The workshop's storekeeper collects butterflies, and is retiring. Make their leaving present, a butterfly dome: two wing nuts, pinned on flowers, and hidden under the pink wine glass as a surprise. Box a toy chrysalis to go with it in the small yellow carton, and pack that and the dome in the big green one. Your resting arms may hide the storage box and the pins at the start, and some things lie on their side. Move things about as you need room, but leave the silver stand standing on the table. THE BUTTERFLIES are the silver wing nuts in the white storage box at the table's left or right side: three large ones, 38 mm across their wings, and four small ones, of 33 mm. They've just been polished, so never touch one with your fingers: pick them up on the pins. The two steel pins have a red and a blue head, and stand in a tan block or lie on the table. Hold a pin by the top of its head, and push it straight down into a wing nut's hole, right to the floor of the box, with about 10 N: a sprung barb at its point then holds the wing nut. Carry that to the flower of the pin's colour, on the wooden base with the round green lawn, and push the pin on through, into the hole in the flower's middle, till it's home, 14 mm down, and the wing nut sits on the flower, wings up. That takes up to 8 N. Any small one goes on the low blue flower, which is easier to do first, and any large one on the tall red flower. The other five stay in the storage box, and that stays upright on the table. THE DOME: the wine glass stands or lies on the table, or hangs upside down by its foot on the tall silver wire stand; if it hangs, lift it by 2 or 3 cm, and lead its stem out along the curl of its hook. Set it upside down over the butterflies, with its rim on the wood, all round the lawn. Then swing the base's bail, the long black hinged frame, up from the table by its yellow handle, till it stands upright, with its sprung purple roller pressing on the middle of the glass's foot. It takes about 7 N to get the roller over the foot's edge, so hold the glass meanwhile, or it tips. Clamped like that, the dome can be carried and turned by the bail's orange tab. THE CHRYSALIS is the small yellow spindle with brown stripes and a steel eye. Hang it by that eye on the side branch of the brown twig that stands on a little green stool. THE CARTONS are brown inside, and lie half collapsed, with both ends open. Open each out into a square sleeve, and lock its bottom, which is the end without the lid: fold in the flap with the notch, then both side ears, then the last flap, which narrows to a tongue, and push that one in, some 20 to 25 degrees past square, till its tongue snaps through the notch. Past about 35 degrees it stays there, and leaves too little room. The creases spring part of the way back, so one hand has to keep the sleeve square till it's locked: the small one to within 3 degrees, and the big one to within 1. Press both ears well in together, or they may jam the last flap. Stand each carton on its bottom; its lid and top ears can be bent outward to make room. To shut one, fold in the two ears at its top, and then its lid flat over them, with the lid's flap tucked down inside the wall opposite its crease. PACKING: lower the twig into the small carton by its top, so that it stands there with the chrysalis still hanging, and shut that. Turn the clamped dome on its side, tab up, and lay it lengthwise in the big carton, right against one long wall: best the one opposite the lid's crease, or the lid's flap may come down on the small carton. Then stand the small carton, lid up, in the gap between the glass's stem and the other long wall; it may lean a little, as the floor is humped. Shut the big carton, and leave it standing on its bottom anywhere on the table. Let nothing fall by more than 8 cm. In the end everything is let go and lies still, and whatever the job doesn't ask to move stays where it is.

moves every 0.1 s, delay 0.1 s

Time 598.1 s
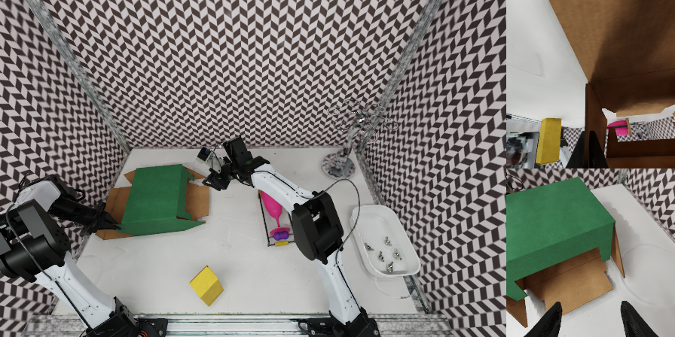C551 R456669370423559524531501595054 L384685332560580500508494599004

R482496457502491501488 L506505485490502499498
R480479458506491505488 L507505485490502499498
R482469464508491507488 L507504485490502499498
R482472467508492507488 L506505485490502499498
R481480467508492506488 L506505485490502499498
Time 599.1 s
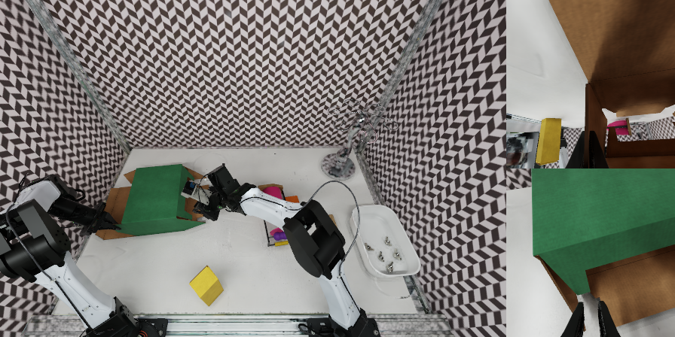C551 R446679346421561510515504599014 L384685332560580500508494599004

R478512501505499503500 L507505485490502499498
R475520499503500502500 L506504485490502499498
R472520499 L506505485490502499498
R469510502503502501500 L506505485490502499498
R465496505505502503500 L506505485490502499498
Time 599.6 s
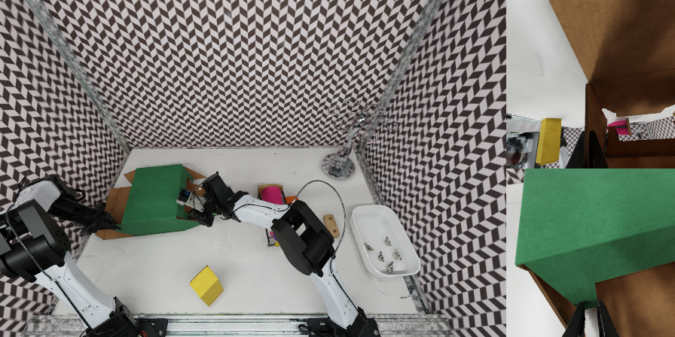C551 R439687344421560508513504599014 L384685332560580500508494599004

R462492503505502503500 L506505485490502499498
R471492500504501502500 L506504485490502499498
R480492499503501502500 L507505485490502499498
R502491502503501502500 L507505485490502499498
R518490506503500502500 L506505485490502499498
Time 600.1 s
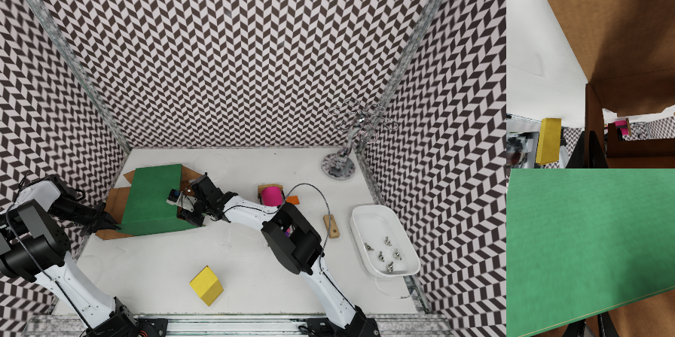C551 R432687345420560511515502599014 L384685332560580500508494600004

R532489509503500502500 L506505485490502499498
R527482508503500502500 L506505485490502499498
R527461523506503505513 L506505485490502499498
R525446532508504506513 L506505485490502499498
R528439540507506505524 L506504485490502499498
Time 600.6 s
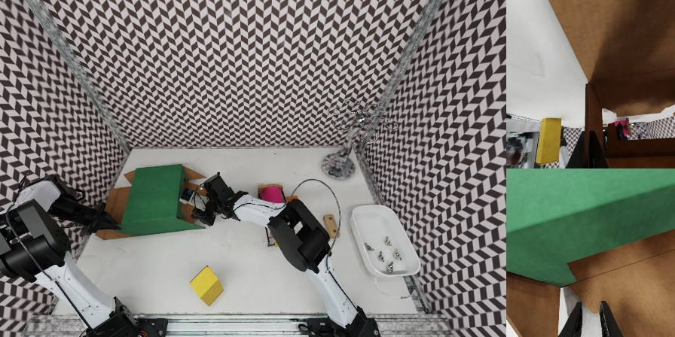C551 R443688349422561512519505598025 L384685332560580500508494600004

R529438545506508503517 L506504485490502499498
R529437550506509502526 L506505485490502499498
R528437547505509502518 L506505485490502499498
R520454529504506501510 L506505485490502499498
R512471512503503500500 L506505485490502499498
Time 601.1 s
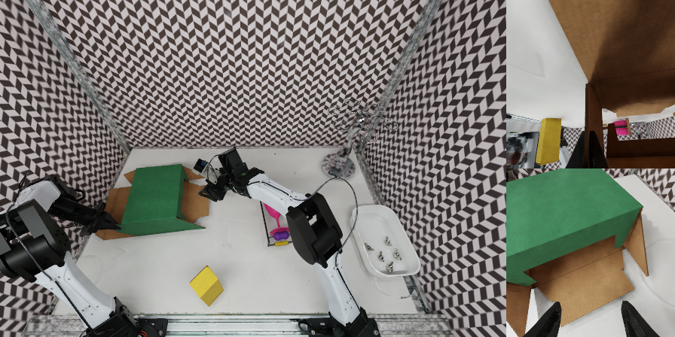C551 R454669369422557525532501595059 L384685332560580500508494600004

R506487500 L506505485490502499498
R501488496 L506505485490502499498
R499486497 L506505485490502499498
R499484498503499500500 L506504485490502499498
R499484498504499500500 L506505485490502499498
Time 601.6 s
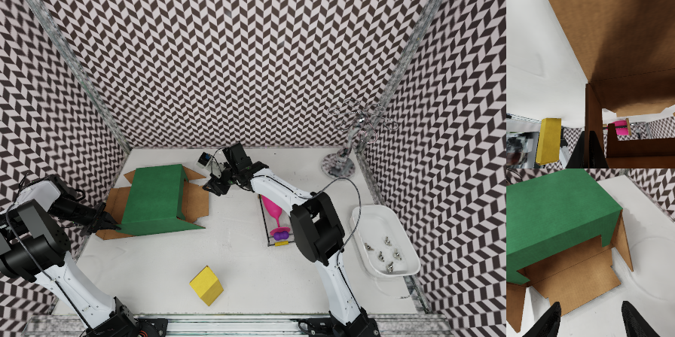C551 R456670369423559525533503594059 L384685332560580500508494600004

R498483499504499500500 L506505485490502499498
R498482500505499501500 L506505485490502499498
R497481500505499501500 L506505485490502499498
R497481500505499501500 L506505485490502499498
R497481500505499501500 L506505485490502499498
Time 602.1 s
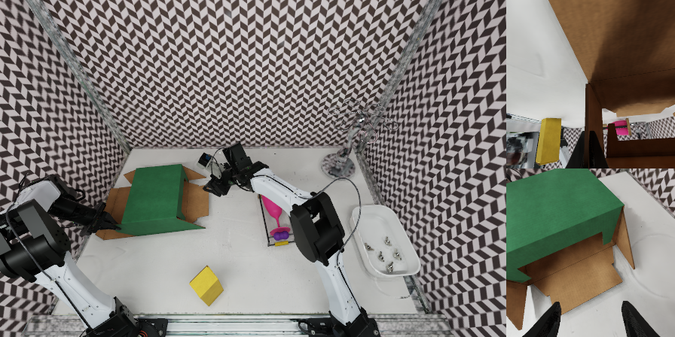C551 R457671369424560524533504594059 L384685332560580500508494600004

R497481501505499502500 L506504485490502499498
R497481501505499502500 L506505485490502499498
R497481501506499502500 L506505485490502499498
R497481501506499502500 L506505485490502499498
R497481501506499502500 L506505485490502499498
R497481501506499502500 L506505485490502499498
R497481501505499502500 L506505485490502499498
R497481501505499502500 L506504485490502499498
R498481501505500502500 L506504485490502499498
R498481502505500502500 L506505485490502499498
R498481502505500502500 L506505485490502499498
R498482502505500502500 L506505485490502499498
R499481502505500502500 L506504485490502499498
R499482502505500502500 L504504487496501499498
R499482502505500502500 L503503488502501500498
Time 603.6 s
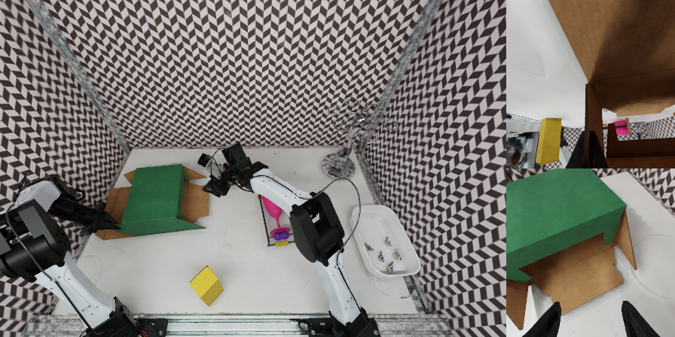C551 R456671368424560524532504595059 L384685332560580500508494600004

R499482502505500502500 L502502490507501501498
R499482502505500501500 L500501495512501502498
R499482502504500501500 L500501498509502502538
R499484502504500501500 L500501499506502502538
R500487502503501501500 L500498503505501501525
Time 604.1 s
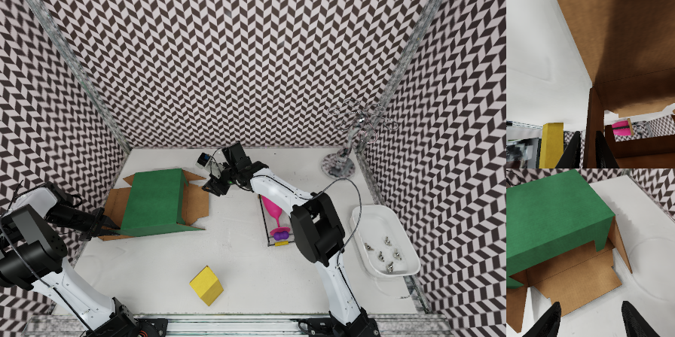C551 R456669369423559524532502595059 L384686328559581503509490599027

R500490501 L501492509507500500500
R500490501 L502490510508500499500
R500491501 L503490510508499498500
R501491502 L504489509508499497500
R501491502 L512488508508496493500
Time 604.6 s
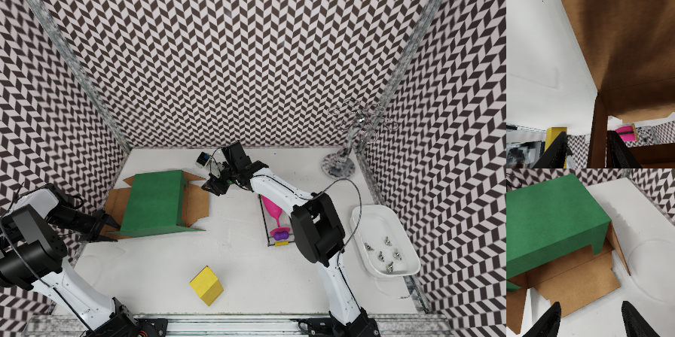C551 R456668369423559524532502595059 L383688328557582502510491599040

R501491502 L520486508510493490500
R501491502 L525485508511490487500
R501491502 L525480512513489487500
R501492502 L520476516514489489500
R501494502 L514476518514491492500
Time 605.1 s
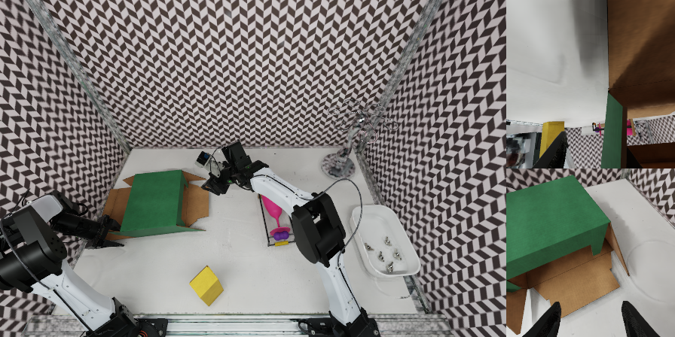C551 R456667369423558526532501595059 L390690325564577505503491600040

R500497501 L512477517513492492500
L513478516512492492500
L514478515512492492500
L515478514512492492500
L514477514513492491500
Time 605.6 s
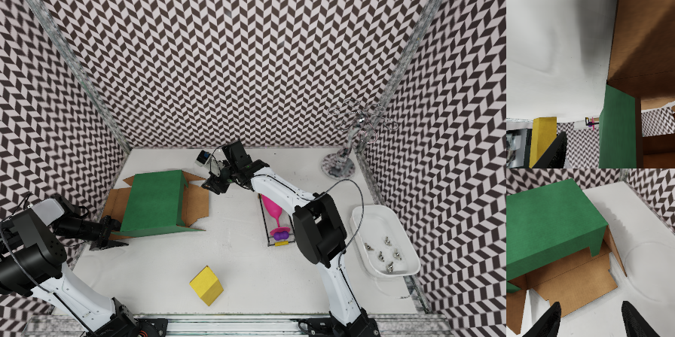C551 R456666369423558526533500595059 L393689325567574510497489599040

L512478515512493492500
L509479515511494494500
L507480514510495495500
L506480514510496495500
L506480513510497495500
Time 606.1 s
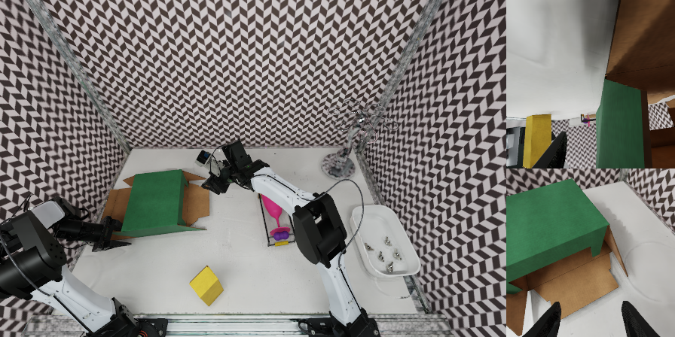C551 R456666369423558526533500595059 L394688325569571514493487599040

L506480513510497496500
L506480513510497496500
L506480513510497496500
L506480513510497496500
L506481513510497496500
L506482512509497496500
L505487510507498496500
L505490508505498496500
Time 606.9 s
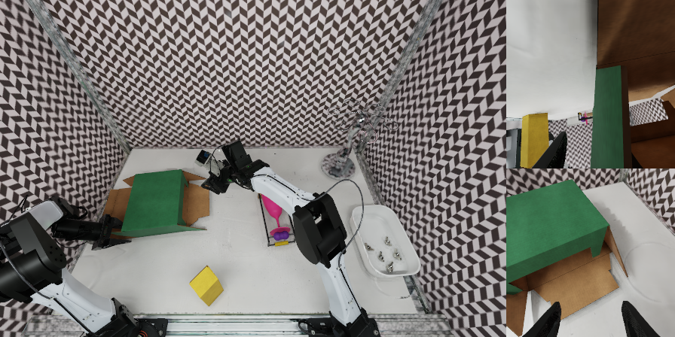C551 R456666369423558526533500595059 L395686327569570518492482598040

L504491508505498496500
L504491508505498496500
L504492507505498496500
L504492507505498497500
L504492507504499497500
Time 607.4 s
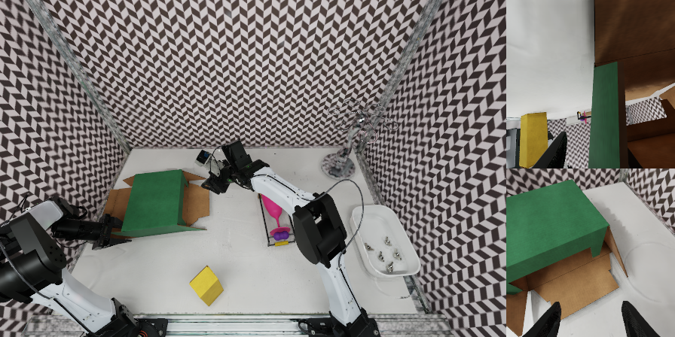C551 R456666369423558526533500595059 L395686327569570519491482598040

L504492507504499497500
L503491507504499497500
L503491507504498497500
L503491507504498497500
L503491507504499497500
L503491507505499497500
L503491507505499497500
L503491507505499497500
L505487510507498495500
L507483513509497494500
L506484512508498494500
L505486510506498496500
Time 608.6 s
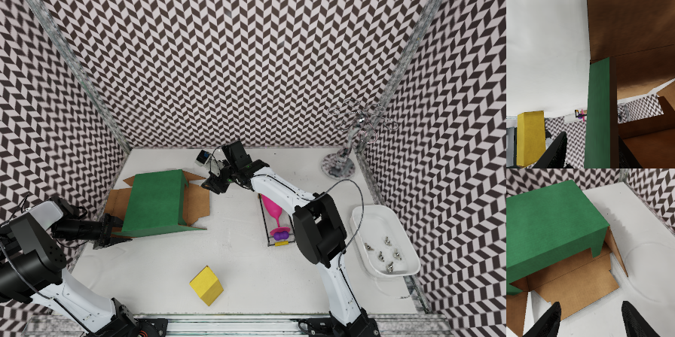C551 R456666369423558526533500595059 L396685328571568521489480597040

L502492506504499498500
L501495504502500499500
L499498502501500500500
L499499501501501501500
hold
L500498501
L500498501
L500498501
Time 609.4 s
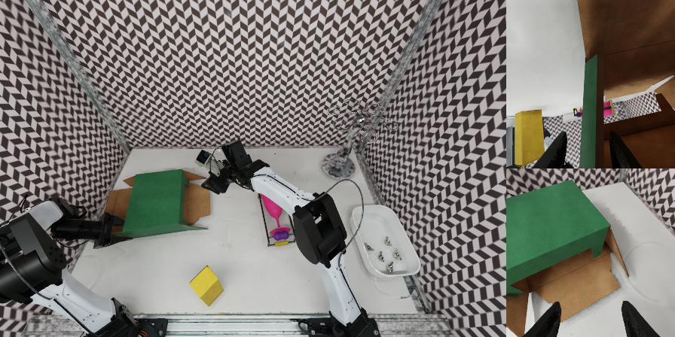C551 R456666369423558526533500595059 L396684328571567522489479597040

L500498502
L500498502
L500498502
L500498502
L500498502
L500498501
L499498501
L499498501
L500498501
L500498501
L500498502
L500498501
L499498501
L499498501
L500498501
L500498501
L500498501
L499498501
L500498501
L500498501
L500498501
L503499501502499500500
L506499500
L508500499503498500500
L510500498504497500500
L508500500503497499500
L506499502502498498500
L503498505502498498460
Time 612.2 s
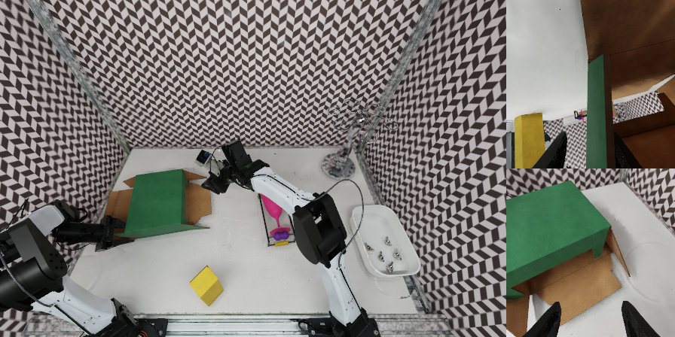C551 R456666369423558526533500595059 L398684327569568525488476596040

L503499504502498498460
L503499503501498497482
L504499501
L504499501
L504499501
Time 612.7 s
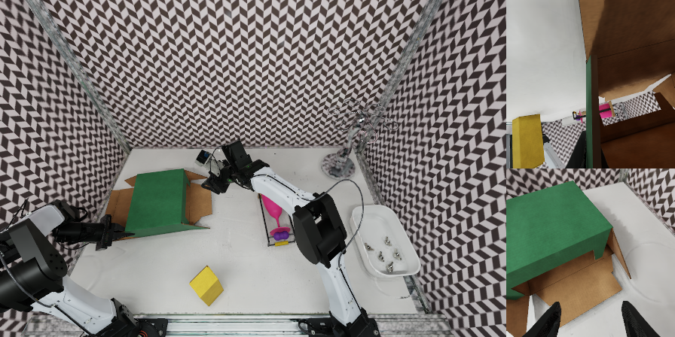C551 R456666369423558526533500595059 L397684327569568526488475596004

L503500500496500497498
L502500500493502497498
L501500500489503496498
L500502499486504496498
L500504496484504496497
L501505492482504496497
L502505490481505496498
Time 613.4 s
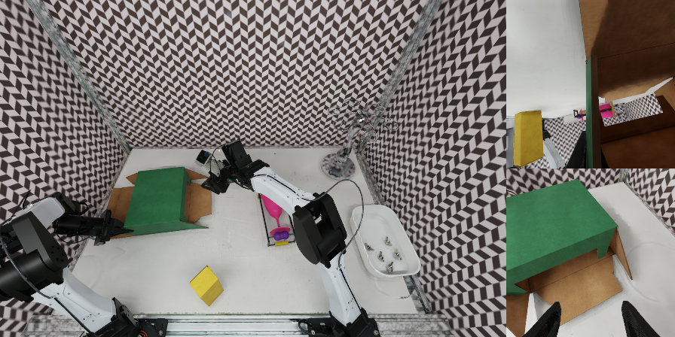C551 R456666369423558526533500595059 L396684330570569519491482598004

L502505488480505496497
L504502487483504496498
L505500486486503496497
L506499485488502496497
L506501487489501496497
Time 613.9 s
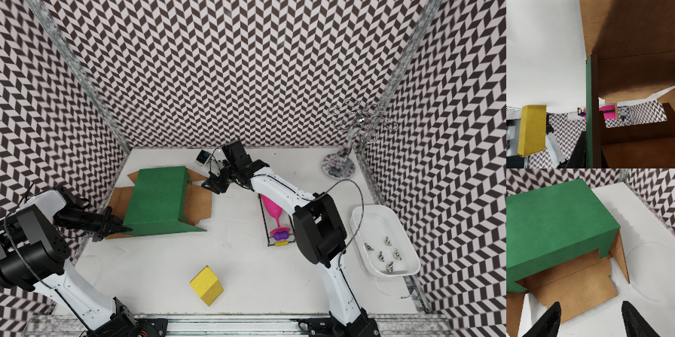C551 R456666369423558526533500595059 L395683330571569510494491599004

L505502489490501497497
L505502490491501497497
L505502491491501497497
L505502491491501497498
L505502491491501497497
L505503491492501497498
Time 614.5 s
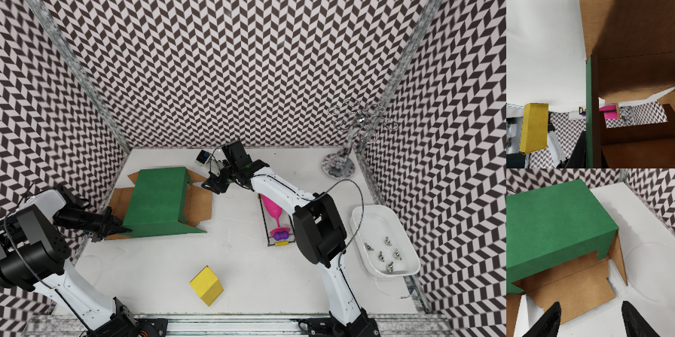C551 R456666369423558526533500595059 L395683330571569509495492600004

L505503491492501497497
L505503491492501497498
L505503491492501497497
L505503491492501497498
L505503491492501497498
L504503492492500497497
L503501494494500497498
L502500496496499498497
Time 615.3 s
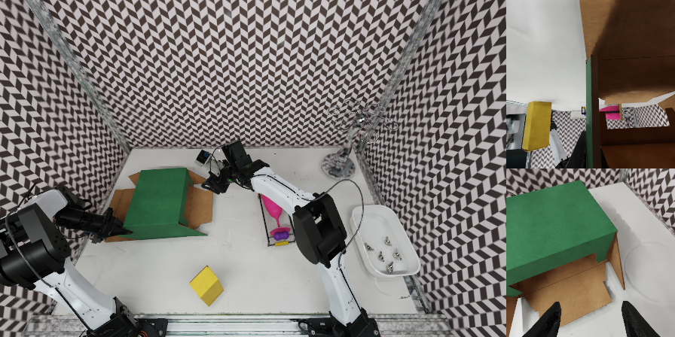C551 R456666369423558526533500595059 L396684328572569505496497600004

L502500497497499498498
L502500497497499498497
L502500497497499498497
L502500498497499498498
L502500498497499498498
L502500498497499498498
L502500498
L502500498
L502500498
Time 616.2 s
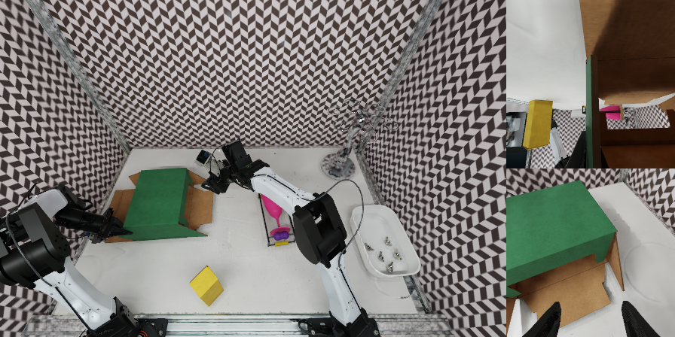C551 R456666369423558526533500595059 L396684328573569504496498600004

L502500498
hold
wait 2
R494509511500503500500
R488517522500506499500
R484524530500508499500
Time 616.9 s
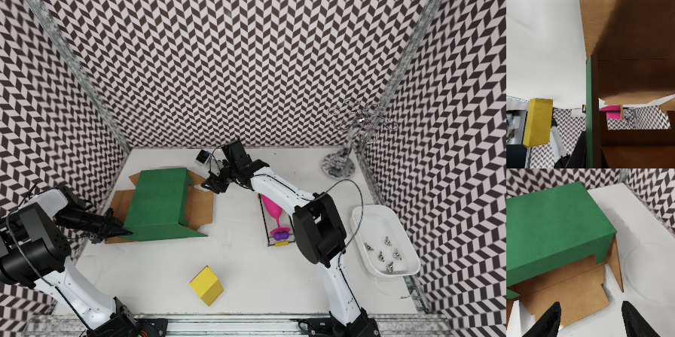C551 R454665371422557528533499594059 L396684328573568503496500600004

R484534533499510498500
R485537533498512497500
R487533532499512498500
R487534529499512498500
R489538525499511498500
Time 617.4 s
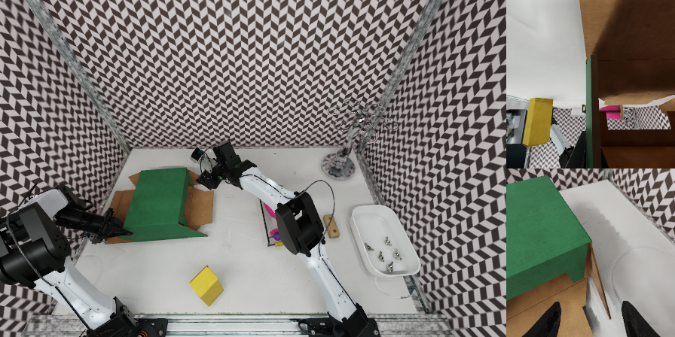C551 R447677383426557536543498590059 L396684328573568503496500600004

R493532519499508498500
R495538511499506498500
R496542506499504499500
R497532505500504500500
R498526492499503499500
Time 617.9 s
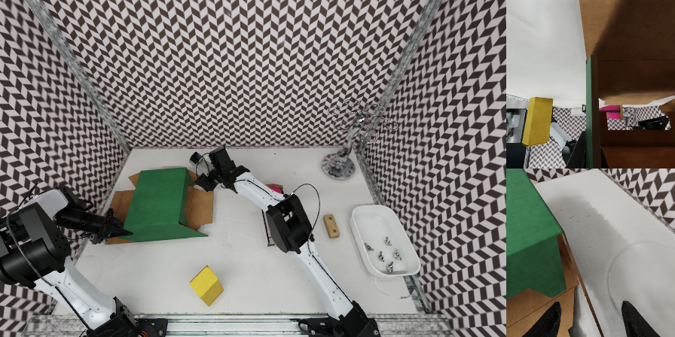C551 R443687387428557540547498588059 L396684327573568503495501600004

R501521480498503498500
R500513472498502499500
R497491471
R490472475505502504500
R485472475505502504500 L499499502
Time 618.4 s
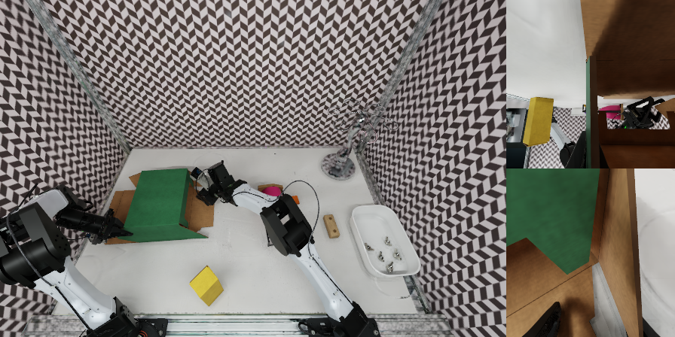C551 R444699376431563537547501588059 L397684327574568502496502600004

R479474479505502504500 L499500503
R474475481504502504500 L498500503
R469476483504501504500 L499500503
R461477480504499504500 L499500503503501501498
R464477481503497504500 L500500504503502501498
